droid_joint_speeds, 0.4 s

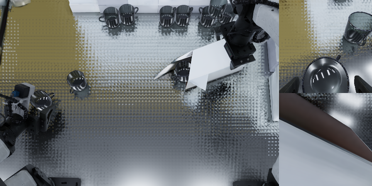R joints 12 124 100 -68 -5 81, 399 -213 63, -4 8 -100, -94 -35 1, 86. L joints 38 74 10 9 46 44, 248 352 34, 76 -31 -56, -37 -93 1, 81. Camera -9 16 852, 34 4 -94, 2 -100 -4

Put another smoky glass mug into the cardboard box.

[0.00, 0.00, 0.00, 0.00, 0.00, 0.00, 0.14, -0.03, 0.09, -0.02, 0.03, 0.00, 0.00, 0.21]
